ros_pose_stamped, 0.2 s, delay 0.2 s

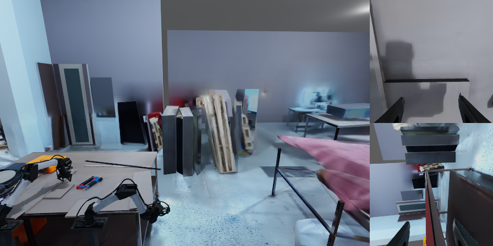R 215 -776 4, 99 -7 -11, -11 4 -99, 54. L 520 173 60, 21 -2 -98, -6 -100 1, 69. Camera -1054 -956 1041, 97 -4 -24, -4 -100 0
right_pose: {position: {x: 0.2153, y: -0.7765, z: 0.0042}, orientation: {x: -0.499, y: 0.553, z: -0.482, w: 0.461}}
right_gripper: {position: 0.0537}
left_pose: {position: {x: 0.5202, y: 0.1726, z: 0.0596}, orientation: {x: 0.994, y: -0.028, z: 0.105, w: 0.009}}
left_gripper: {position: 0.0695}

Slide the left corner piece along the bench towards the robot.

right_gripper: {position: 0.0531}
left_pose: {position: {x: 0.5353, y: 0.1763, z: 0.0399}, orientation: {x: 0.993, y: -0.028, z: 0.118, w: 0.004}}
left_gripper: {position: 0.0698}
